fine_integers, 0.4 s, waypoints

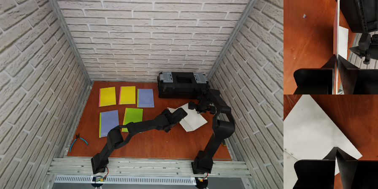R 367 -389 72, 2 -1 -100, -25 -97 1, 0. L 277 -194 132, 51 -52 -68, 35 -60 72, 2. Camera -122 52 890, 63 0 -78, 1 -100 1
36686,-38879,7194,31044,-3964,319,0,27728,-19354,13219,22668,7069,4749,174

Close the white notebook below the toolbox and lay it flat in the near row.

36691,-38903,7203,31044,-3960,323,0,27142,-14143,13066,22774,6616,4664,24
